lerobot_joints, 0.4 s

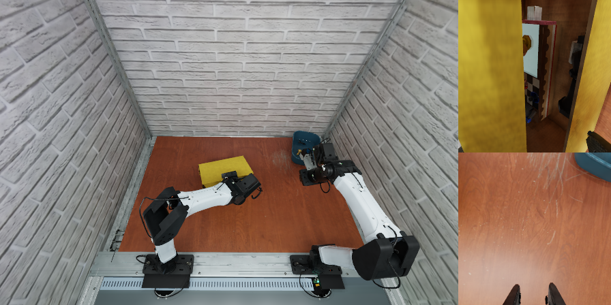R joints 5 74 71 -61 -1 -5, 300 -271 205, 41 7 -91, 18 -98 1, 25. L joints -55 101 70 -38 -45 29, 315 58 129, 72 19 -67, -65 -18 -74, 84. Camera -124 64 901, 63 -1 -78, 0 -100 1
{"right_j1.pos": 5.3, "right_j2.pos": 74.1, "right_j3.pos": 70.9, "right_j4.pos": -61.4, "right_j5.pos": -1.4, "right_j6.pos": -5.1, "right_grip.pos": 26, "left_j1.pos": -54.5, "left_j2.pos": 100.9, "left_j3.pos": 69.9, "left_j4.pos": -37.6, "left_j5.pos": -44.6, "left_j6.pos": 28.8, "left_grip.pos": 89}

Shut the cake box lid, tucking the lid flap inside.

{"right_j1.pos": 5.3, "right_j2.pos": 74.1, "right_j3.pos": 70.9, "right_j4.pos": -61.4, "right_j5.pos": -1.4, "right_j6.pos": -5.1, "right_grip.pos": 26, "left_j1.pos": -53.5, "left_j2.pos": 100.1, "left_j3.pos": 73.3, "left_j4.pos": -42.0, "left_j5.pos": -42.4, "left_j6.pos": 29.1, "left_grip.pos": 82}
